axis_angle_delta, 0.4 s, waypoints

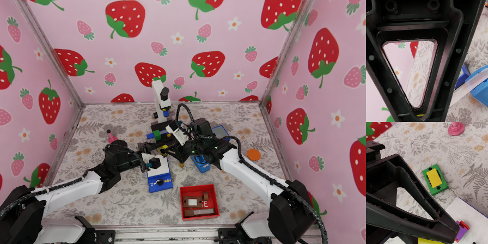R 271 -13 223, 27 82 -51, 81 -48 -35, 17. L 278 12 209, 46 -87 -19, -61 -15 -78, 44. Camera -141 -67 884, 64 -1 -77, -2 -100 -1

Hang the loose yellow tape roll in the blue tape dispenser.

right position: 0.0 0.0 0.0; rotation: -0.02 -0.78 0.63 0.2; gripper: 1.0
left position: -0.1 0.2 0.1; rotation: -0.67 -0.74 0.00 0.6; gripper: 6.2
